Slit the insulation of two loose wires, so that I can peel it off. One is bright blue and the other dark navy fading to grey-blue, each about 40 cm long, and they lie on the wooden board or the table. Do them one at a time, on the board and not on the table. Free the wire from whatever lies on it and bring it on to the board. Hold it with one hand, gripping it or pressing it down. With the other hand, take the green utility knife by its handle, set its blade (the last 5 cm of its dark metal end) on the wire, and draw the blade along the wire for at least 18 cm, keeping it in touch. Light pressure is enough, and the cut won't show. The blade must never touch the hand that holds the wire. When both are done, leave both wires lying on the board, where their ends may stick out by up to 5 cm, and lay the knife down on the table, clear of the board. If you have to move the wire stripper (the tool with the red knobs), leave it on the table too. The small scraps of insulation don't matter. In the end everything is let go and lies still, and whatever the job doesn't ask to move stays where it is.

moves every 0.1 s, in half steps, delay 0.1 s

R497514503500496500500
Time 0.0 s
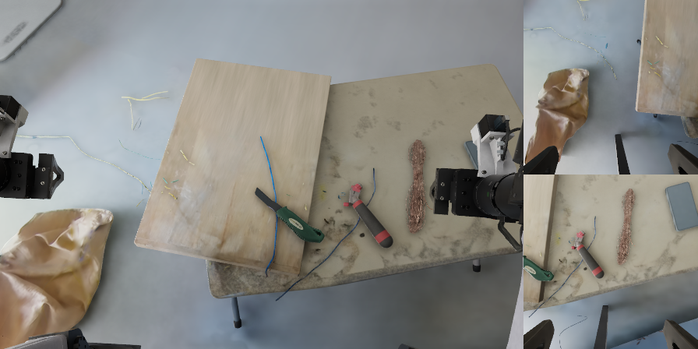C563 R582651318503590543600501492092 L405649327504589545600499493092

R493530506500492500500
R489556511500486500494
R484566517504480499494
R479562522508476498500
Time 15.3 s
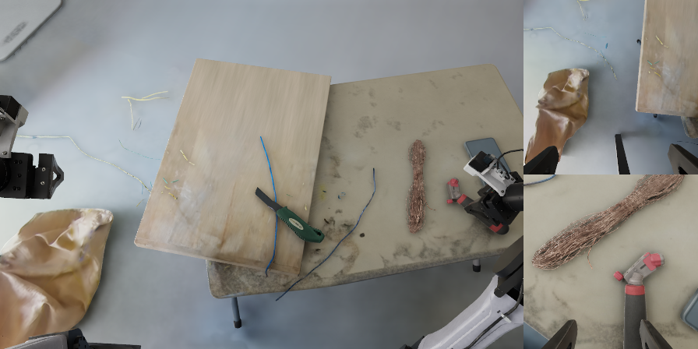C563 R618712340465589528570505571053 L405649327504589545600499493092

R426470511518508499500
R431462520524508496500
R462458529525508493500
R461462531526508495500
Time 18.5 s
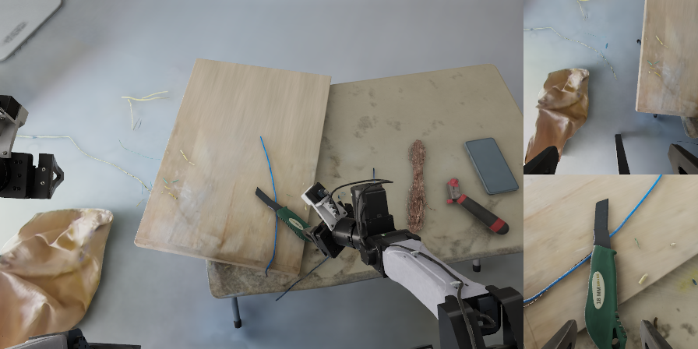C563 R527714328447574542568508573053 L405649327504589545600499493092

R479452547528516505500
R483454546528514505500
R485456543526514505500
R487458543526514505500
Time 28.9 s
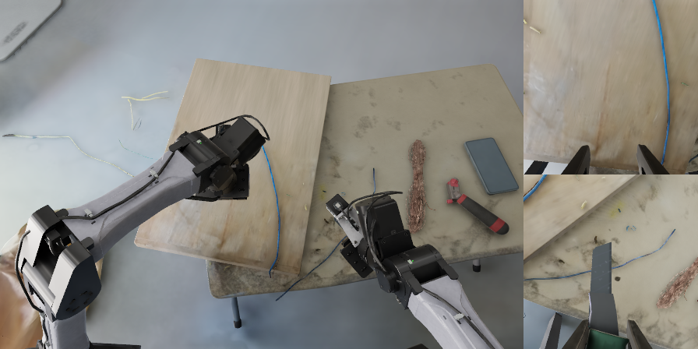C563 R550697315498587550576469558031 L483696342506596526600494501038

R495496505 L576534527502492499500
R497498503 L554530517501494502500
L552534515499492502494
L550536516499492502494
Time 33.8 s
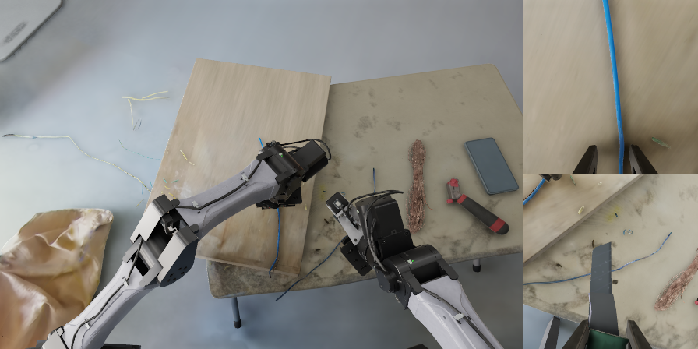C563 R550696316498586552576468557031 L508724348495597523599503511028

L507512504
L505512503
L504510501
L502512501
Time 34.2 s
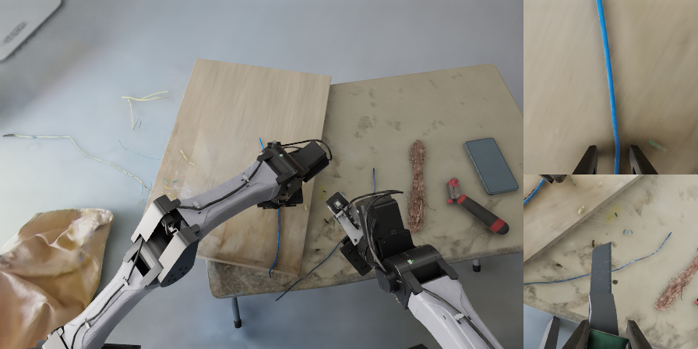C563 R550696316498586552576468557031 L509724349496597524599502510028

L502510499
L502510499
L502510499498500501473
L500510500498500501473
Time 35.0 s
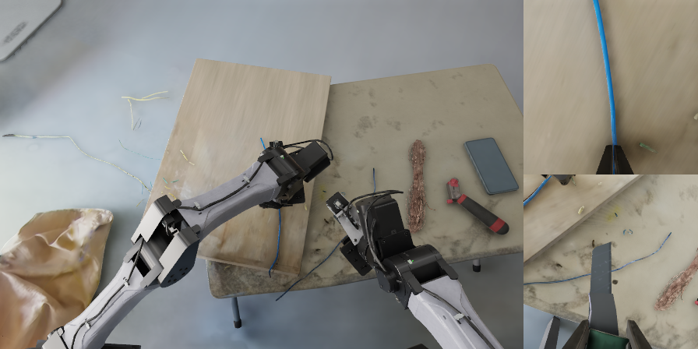C563 R550696316498586552576468557031 L510724350498596526599500510002

L490500494496500501499
L492488494495500497499
L492458494495500491499
L494426493496500485499
L498398492498502478499
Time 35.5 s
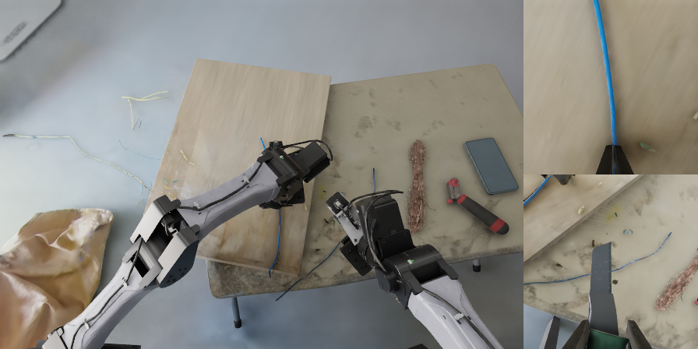C563 R550696316498586552576468557031 L510724349498596527599499510002

L500368494498502469499
L504358501502500468499
L506362509504500470499
L503392505504500476499
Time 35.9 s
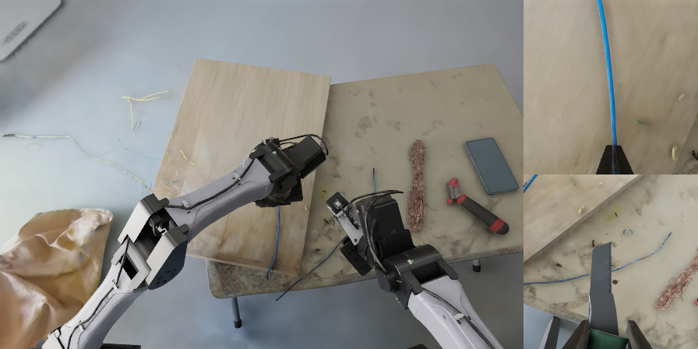C563 R550696316498586552576468557031 L510716348504597525599493510002

L502418501502502483499
L500430500500502485499
L499430502501500487499
L499430502503500487499
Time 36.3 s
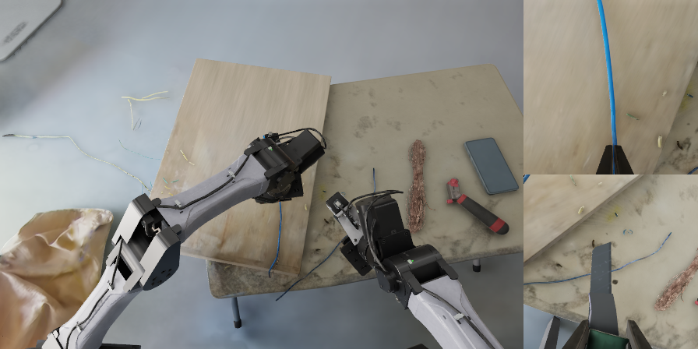C563 R550696316498586552576468557031 L510713348507597525599490511002

L499430502503500487499
L499432504503500487499
L499442502504500491499
L498464501
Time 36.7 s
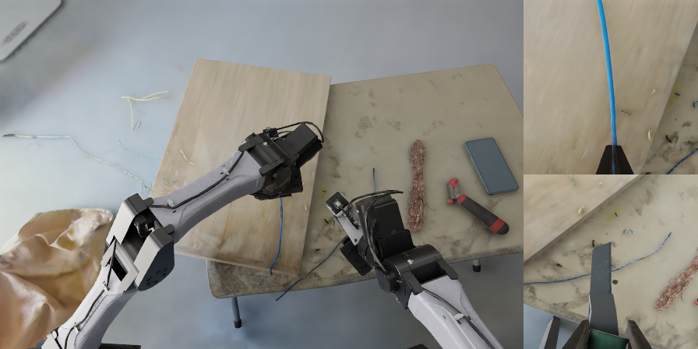C563 R550696316498586552576468557031 L510707349512596526598485511002

L499490496
L499504496
L499508496
L501508498
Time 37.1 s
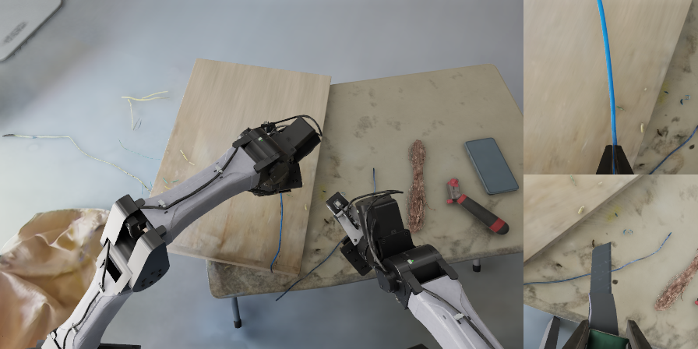C563 R550696316498586552576468557031 L510704349513596526598483511002

L502506499
L502506501
L502506501
L502506499
L502508499
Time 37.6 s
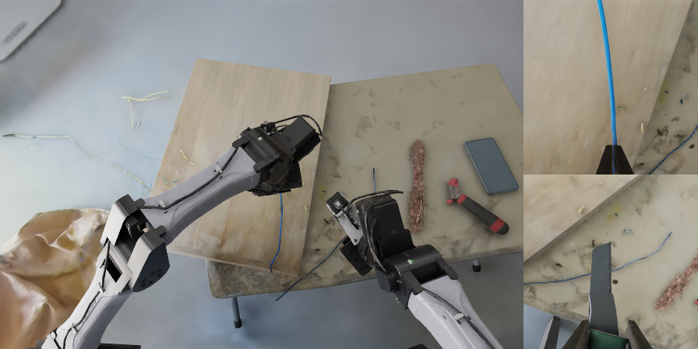C563 R550696316498586552576468557031 L510703349513595526598483511002

L502508499
L502508499
L502508499
L499510498
L499510498
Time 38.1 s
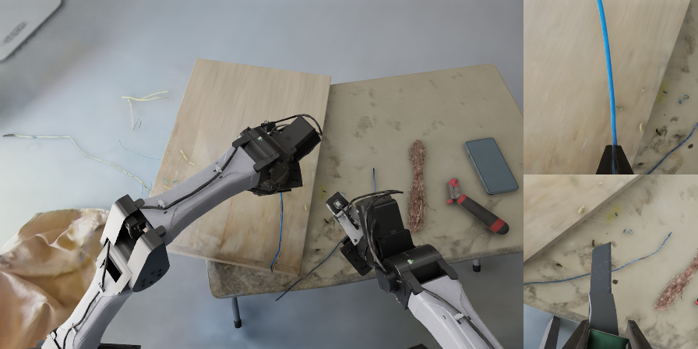C563 R550696316498586552576468557031 L510703349514595527598483511002

L500510500
L498510501
L492506502498496501499
L488504503500490500499
L476494504499476498499
L463486508501462496499
L450474513503450495499
L442454522508442492499
L439432529513436488499
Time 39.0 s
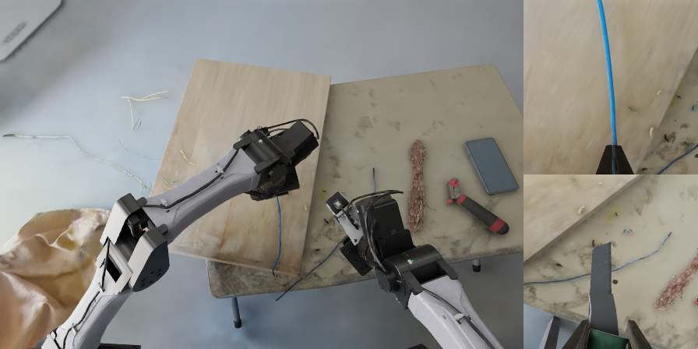C563 R550696316498586552576468557031 L507707348509597525596485523002

L437420527515434486499
L434422526513434488499
L431434522512434491499
L427450520509434494499
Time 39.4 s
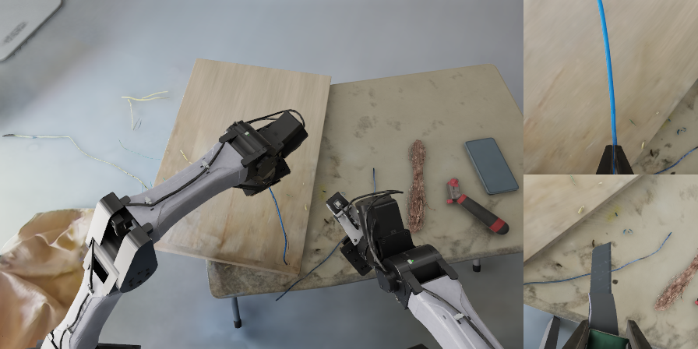C563 R550696316498586552576468557031 L501700351506595530586479547002

L424458516507432496499
L419462513506432498499
L417464514506432500499
L417462514508434500499
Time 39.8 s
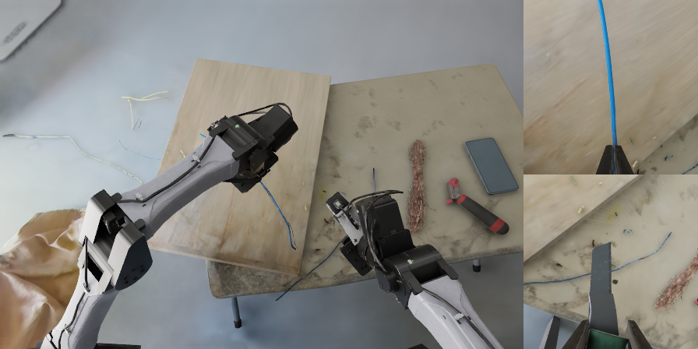C563 R550696316498586552576468557031 L493699354498595531570479568002

L419462513508434500499
L426478511505440503499
L432494510500448506499
L448524506490462511499
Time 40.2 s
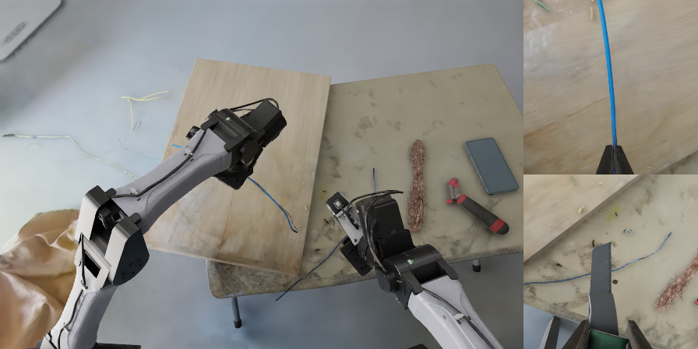C563 R550696316498586552576468557031 L485699356490595529550479584002

L460558505481476515499
L466586497474484519499
L468592490472490518499
L474572486477492514499
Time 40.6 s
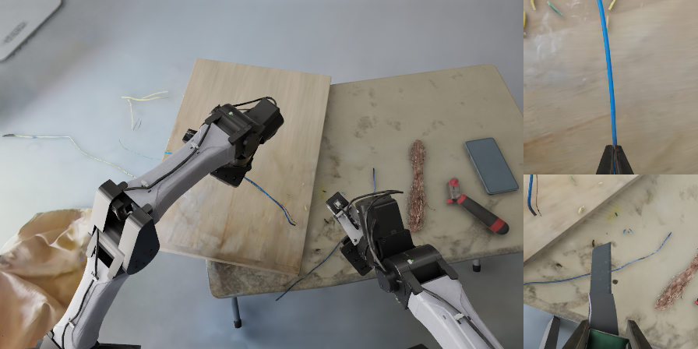C563 R550696316498586552576468557031 L482707358482596522543487590002

L478552487480494510499
L482540488483494507499
L480528489487494506499
L478526487488494507499
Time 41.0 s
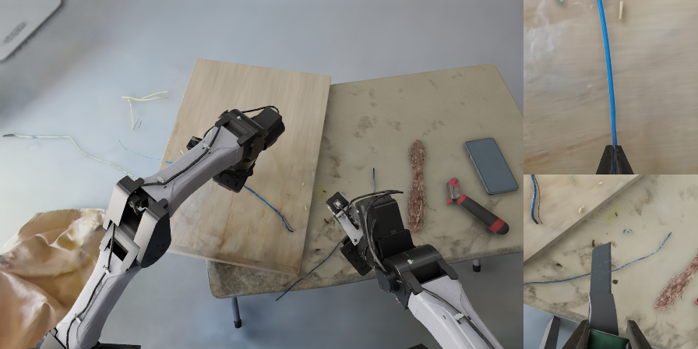C563 R550696316498586552576468557031 L481716357479597515542495591002

L480524487489496507499
L480528489489496507499
L480528489491496505499
L480530489491496505499
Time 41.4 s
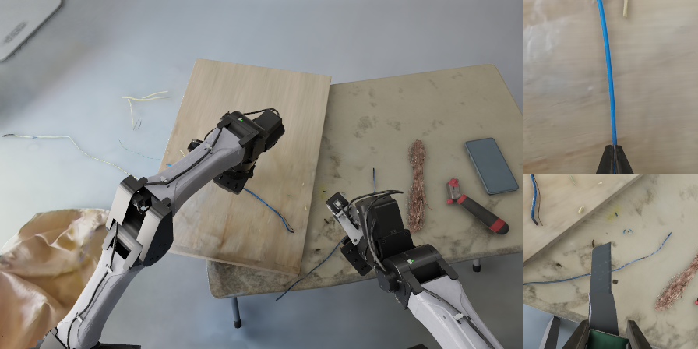C563 R550696316498586552576468557031 L481718357478597513542497591002

L481526491491496505499
L484526494493496504499
L484530496495496503499
L486528495495496503499
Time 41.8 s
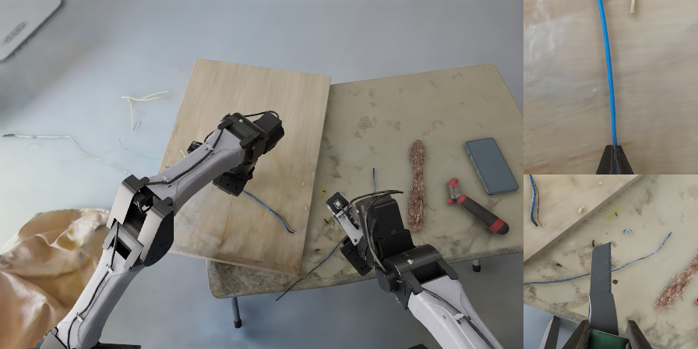C563 R550696316498586552576468557031 L480720356477597512542499591002

L486524495494496502499
L487520497496496501499
L487520497496496501499
L487518497496496501499
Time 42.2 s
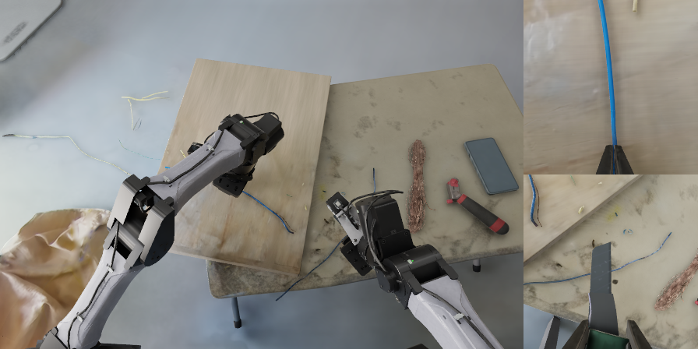C563 R550696316498586552576468557031 L480721356477597511542500591002

L487516499
L489512499
L494508500
hold
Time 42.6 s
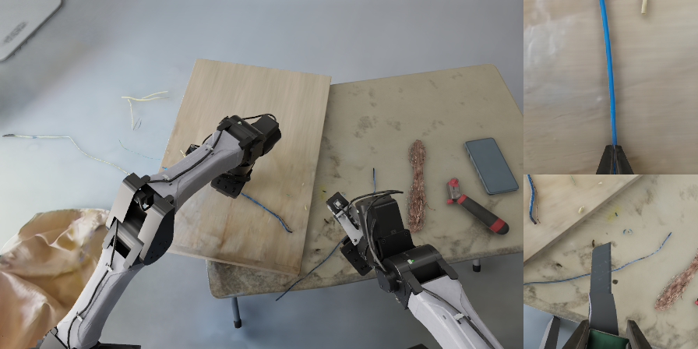C563 R550696316498586552576468557031 L478723356476597509541501591002

hold
hold
L499496498500498500514
L499490498501498502507
L499492498501498502521
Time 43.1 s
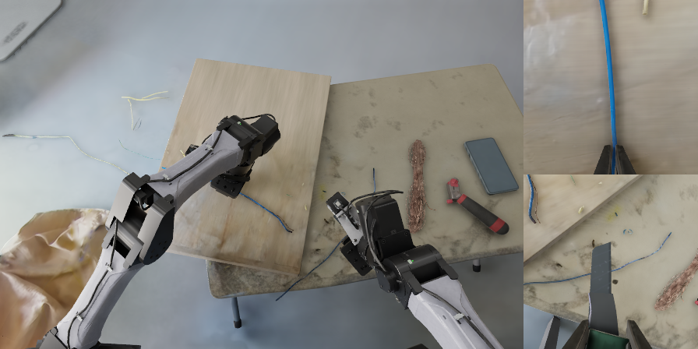C563 R550696316498586552576468557031 L478723356476597509541501591008

L499492498501500502515
L499492498501500502510
L500492500
L499492498
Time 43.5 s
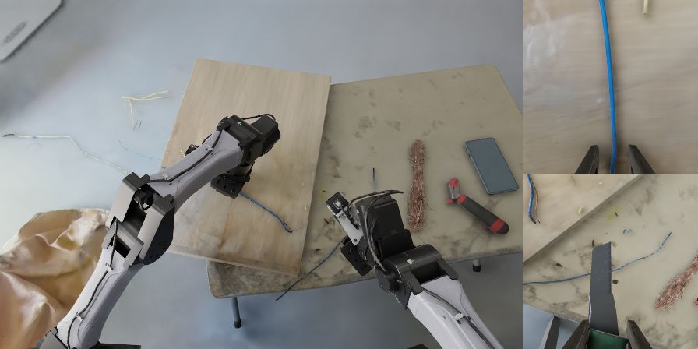C563 R550696316498586552576468557031 L478723356476597509541501591025

L499492498
R486500502 L500478500504500499500
R474502505 L500464500510500497500
R447500510 L496444501516498491500
R429496519 L493420504523498486500
R428488523507502502490 L498404515528498482500
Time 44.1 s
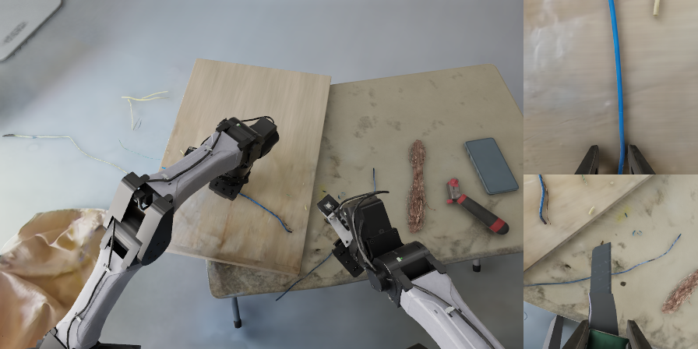C563 R545698316497587549574469560031 L477723354475597508541503591025

R427486528509506504490 L491410529524496475500
R423486531509508504490 L476432535517494471500
R412484536511508503490 L457452532507492471500
R438484531512508505490 L470464527506496476500
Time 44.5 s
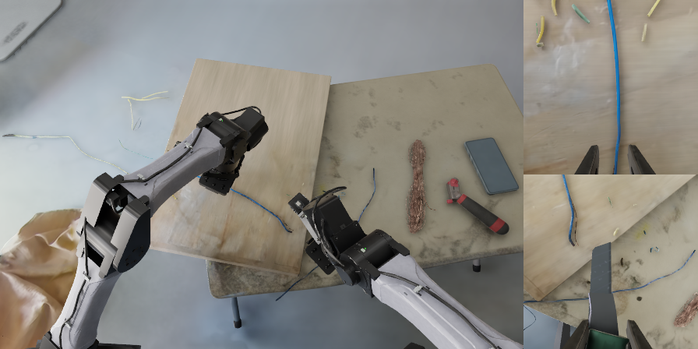C563 R532699317497588547573469562031 L473714355483598514537493593025

R440484531512508505490 L476466527503500472500
R435486530509506504490 L477466523498502468500
R413488531509504502490 L465466524495502464500
R436492523509504502490 L471464522498500469500
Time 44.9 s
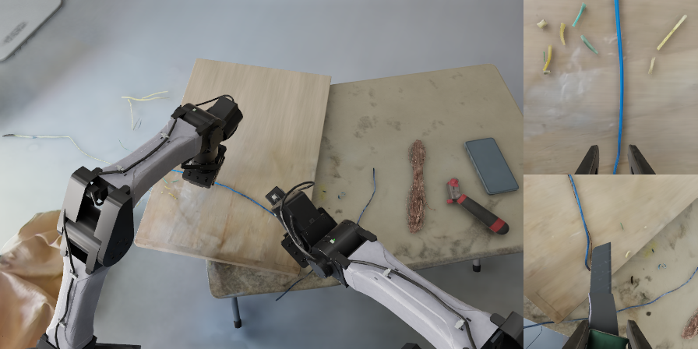C563 R521698320497587549573469560031 L466714358492599508531495595025

R441492520509506502490 L470464520498502469500
R438492523507506502490 L474464517496504468500
R416492527507504502490 L465464518495504464500
R441494518 L473464515497504472500
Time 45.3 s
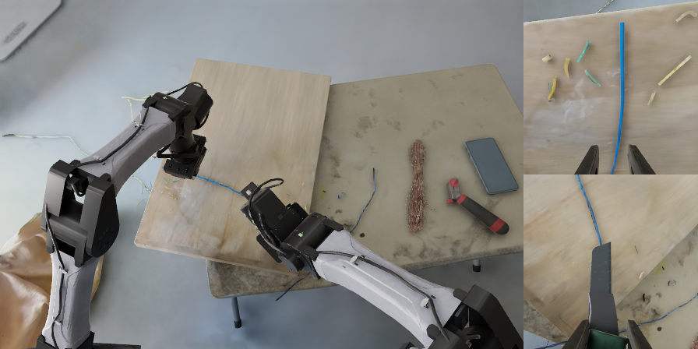C563 R509698323496587550574469560031 L458714361503600502527498596025

R445498513 L471466514497502472500
R442498514 L472468510492504469500
R422500519 L466470511489504466500
R445502511 L471474508491504473500
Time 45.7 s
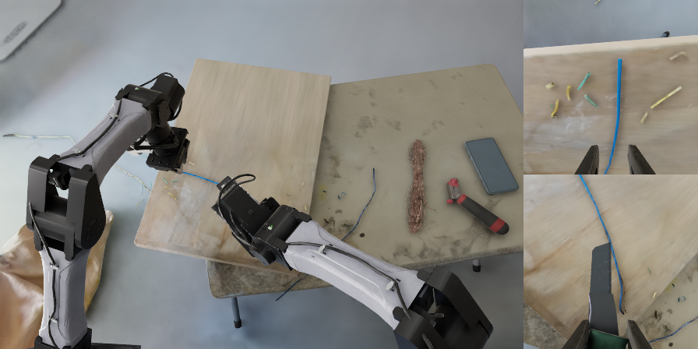C563 R498698326494586551575470559031 L450713365515599499523498597025

R460504506500502494490 L479500499490504480500
R469502506500502494490 L494520487488506485500
R461502508502502493490 L501526487488508485500
R464504505502500493490 L501526489488506487500
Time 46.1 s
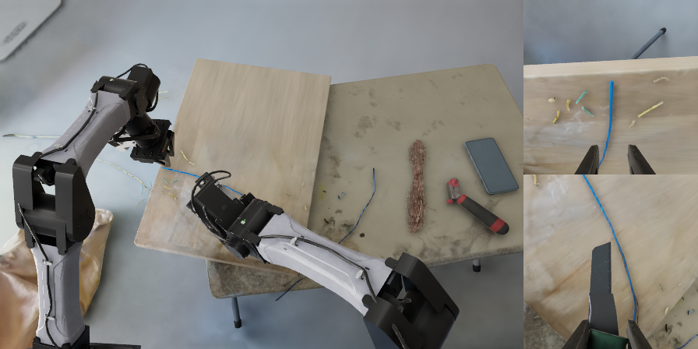C563 R488698328494586551575470559031 L445712367523597497521498598025

R474506503500500494490 L494520491491504488500
R482506503500502494490 L492514494493504489500
R486504504500502494490 L498510494495504491500
R486506502500502494490 L502514493496504493500
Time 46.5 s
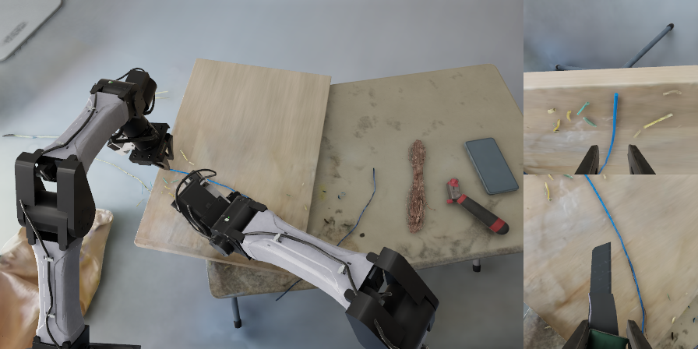C563 R483698329493586551575470559031 L443715367526596494521501598025

R487506499502500491490 L504518493496504493500
R487506499502500491490 L504522493496504493500
R488506501502500491490 L504526493496504493500
R494506502500502494490 L503524495498504494500
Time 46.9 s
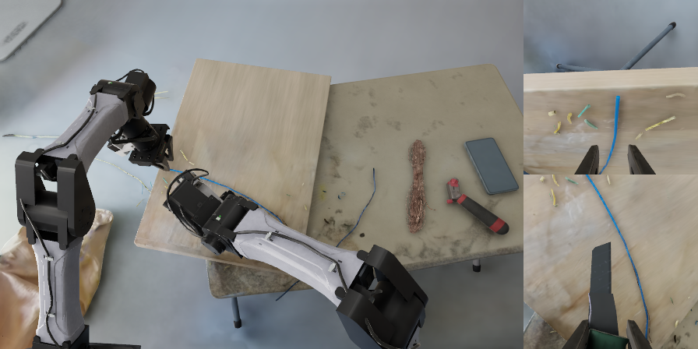C563 R480698329494586551574470560031 L443716367527596492522502598025

R500506500500502494490 L504518499500504494500
R504506499500502494490 L505512503502504493500
R504504499502500493490 L505510503502504493500
R502504499502500493490 L505510503502502493500
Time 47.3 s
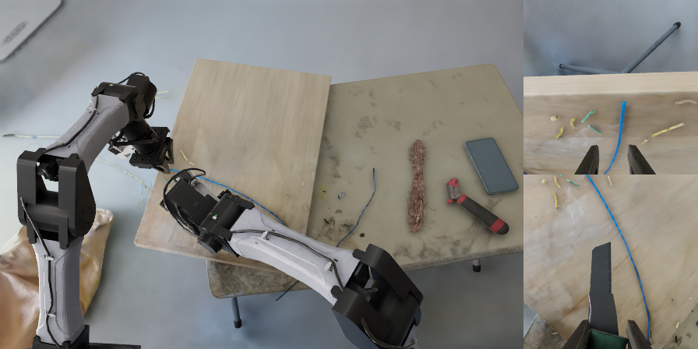C563 R479698329494586551575470559031 L443718366527596491522503597025

R502504499502500493490 L503510503502502493500
R502504499 L503506503
R504504499 L503502505
hold
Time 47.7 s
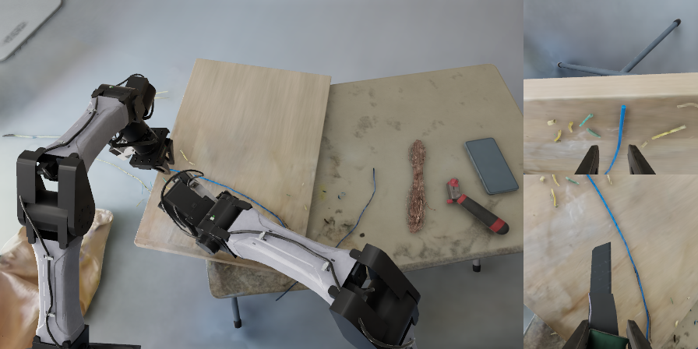C563 R479699329496586552574468559031 L443719366529595492523502597025

hold
hold
hold
hold
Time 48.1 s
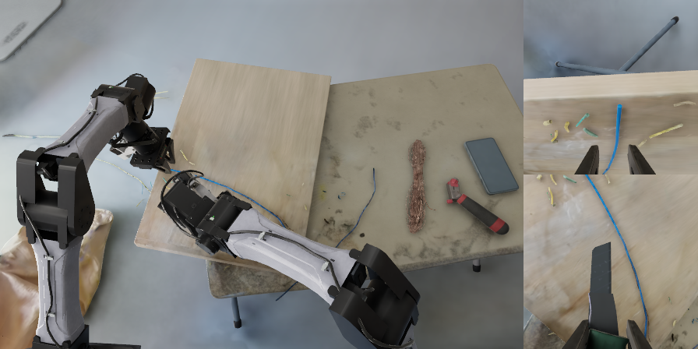C563 R480699329497585552574467559031 L444719366530595492523501597025

L506506500
L513510503
L515516502
L516518504
L516516504
L513514503501500502500
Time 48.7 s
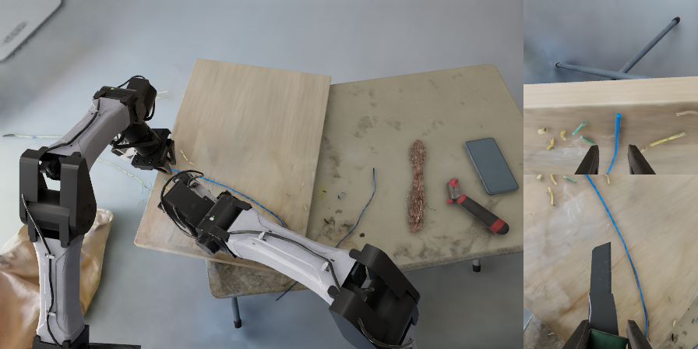C563 R480699329497585552574467559031 L444721367530595492523501597025

L513516501
L512518499
L512516499
L512510499
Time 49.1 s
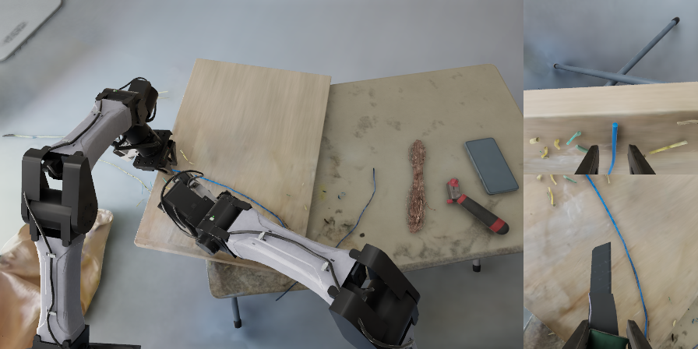C563 R480699329497585552574467559031 L444723367530595492523501597025

L512506499
L512502497
L510502497
L508502498
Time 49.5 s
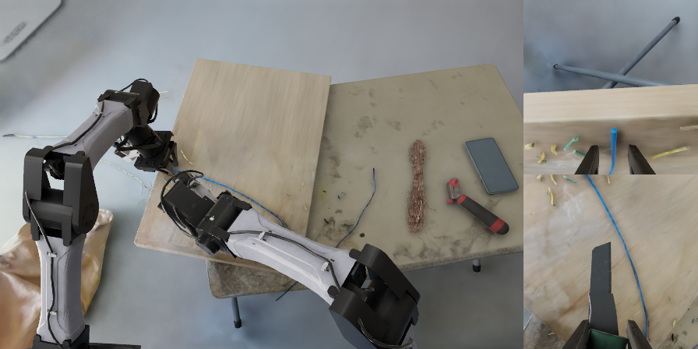C563 R480699329497585552574467559031 L445724367530595492524501597025

hold
hold
hold
hold
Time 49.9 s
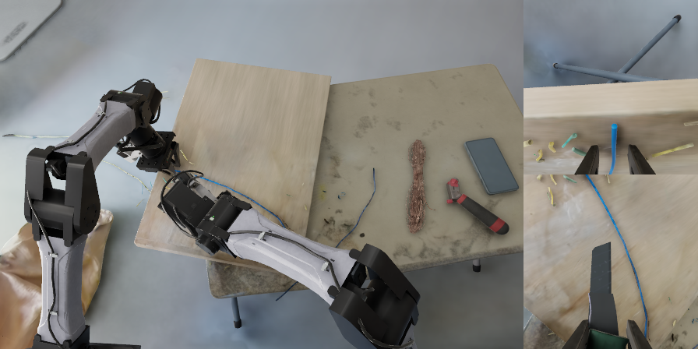C563 R480699329497585552574467559031 L446724367530595492524501597025

L498500501498500501475
L500500500500500500475
L499500498498500501491
hold
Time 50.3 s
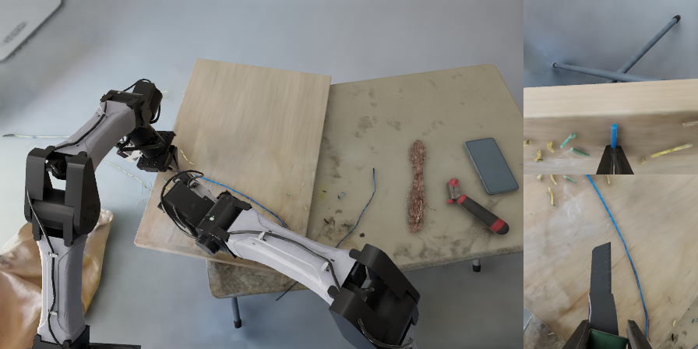C563 R480699329497585552574467559031 L446724367530595492523501597002

hold
hold
hold
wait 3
R495506512
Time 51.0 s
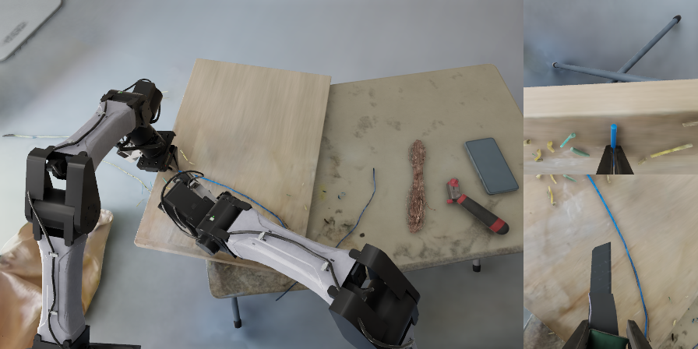C563 R480699329497585552574467559031 L446724367530595492523501597002

R489514522501500502490
R479528545501498504490
R466538567504496507490
R458530575506496513490
R452524585509496516490
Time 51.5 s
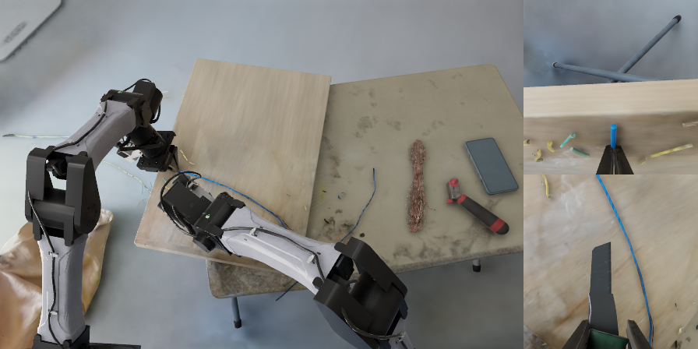C563 R479706332499586550572465561031 L446724367530595492523501597002

R448516584509494518490
R446514578509494518490
R456508561507494517490
R464508551506496515490
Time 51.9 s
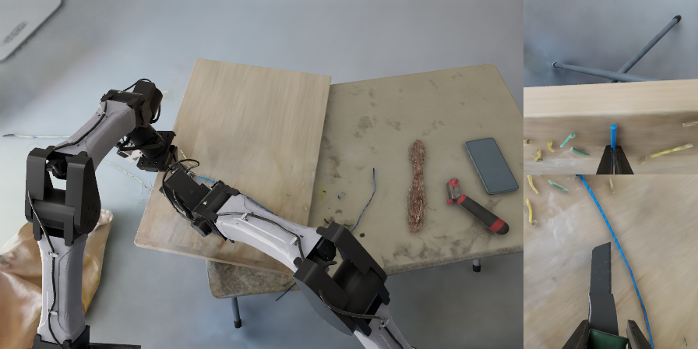C563 R475713342497585552572466561031 L446724367530595492523501597002

R467506546506496515490
R466506544506498515490
R472504541506498515490
R474502536506498513490
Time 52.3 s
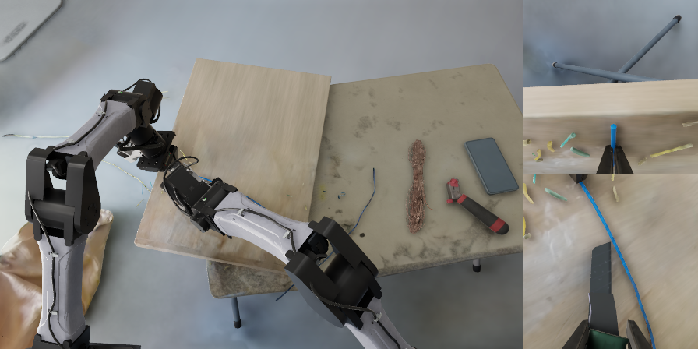C563 R473716345495585552571466562031 L446724367530595492523501597002

R477500531506498513490
R478504527506500513490
R480504524505500511490
R483508523503500512490
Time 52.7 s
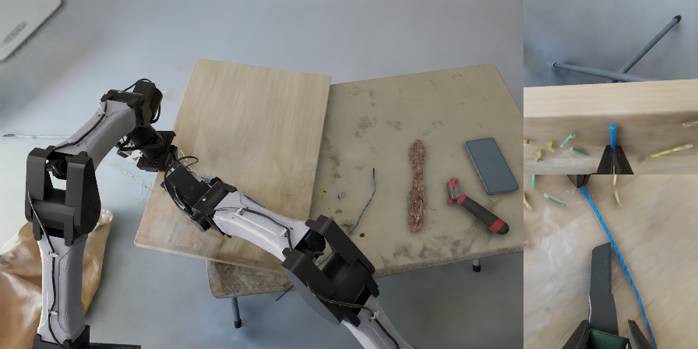C563 R472718346493584553571467562031 L446724367530595492523501597002

R487512520503500510490
R487508520503500510490
R490508517502500508490
R492506517500500508490
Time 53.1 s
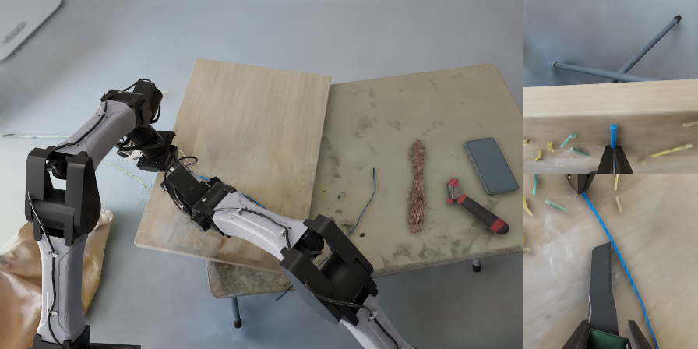C563 R471718347492584554572467561031 L446724367530595492523501597002

R491508515500500506490
R491506515500500506490
R491506515500500506490
R493502514502500506490
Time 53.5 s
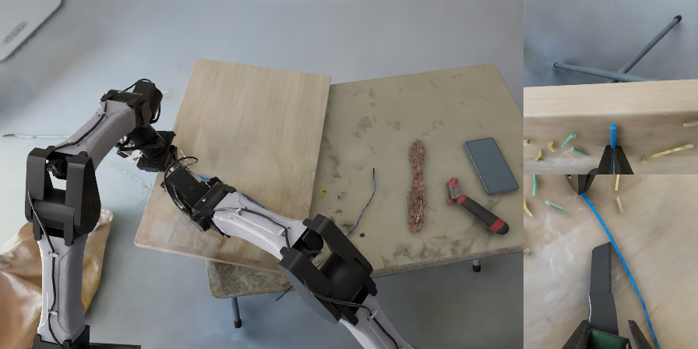C563 R470719348492584554572467561031 L446724367530595492523501597002

R495502512
R495502505
hold
hold
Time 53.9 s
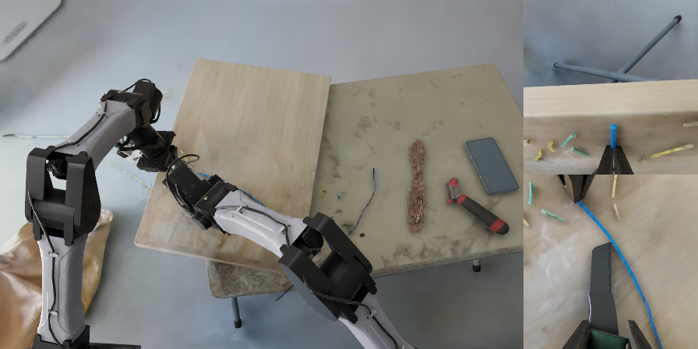C563 R470719349490583555573469561031 L446724367530595492523501597002

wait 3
R501492498501500502490
R501484498
R502472499501500504490
R504460499503500505490
R505460503503500505490
R504458507506502507490
R504458507506502507490
R505458505505502505490
